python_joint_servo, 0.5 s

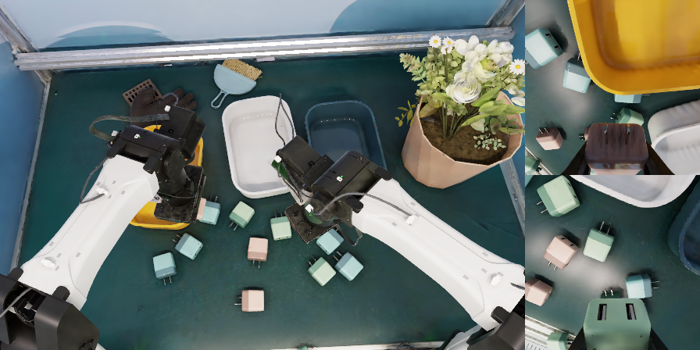R joints 42 102 89 -71 -1 12, 262 -66 150, 8 8 -99, 49 -87 -3, 41. L joints -23 105 90 -74 3 -100, 309 160 137, 0 -6 -100, 97 -22 1, 42. Camera 73 20 847, 38 0 -92, -5 -100 -2
right.servo_j([0.734, 1.781, 1.559, -1.238, -0.013, 0.204])
right.gripper.move(0.041)
left.servo_j([-0.402, 1.837, 1.570, -1.297, 0.048, -1.753])
left.gripper.move(0.042)

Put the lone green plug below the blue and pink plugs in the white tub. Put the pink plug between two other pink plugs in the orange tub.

right.servo_j([0.684, 2.054, 1.894, -1.222, -0.036, 0.060])
right.gripper.move(0.025)
left.servo_j([-0.306, 2.036, 1.762, -1.343, -0.125, -1.697])
left.gripper.move(0.026)
